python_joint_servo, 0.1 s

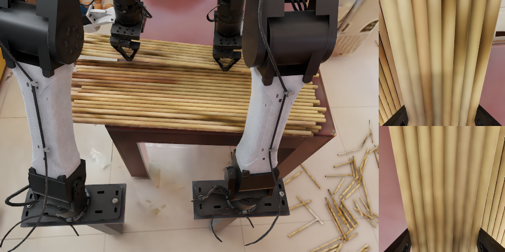R joints 3 110 84 -66 5 101, 348 -175 81, -3 -9 -100, -99 14 2, 73. L joints -18 120 100 -72 -3 -100, 381 67 85, -1 7 -100, 99 -14 -2, 73. Camera -124 -36 608, 46 -6 -89, -5 -100 4
right.servo_j([0.053, 1.912, 1.466, -1.156, 0.085, 1.759])
right.gripper.move(0.073)
left.servo_j([-0.312, 2.100, 1.749, -1.251, -0.058, -1.752])
left.gripper.move(0.073)

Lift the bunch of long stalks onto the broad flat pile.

right.servo_j([0.018, 1.784, 1.357, -1.139, 0.067, 1.693])
right.gripper.move(0.067)
left.servo_j([-0.359, 1.974, 1.602, -1.205, -0.062, -1.832])
left.gripper.move(0.067)
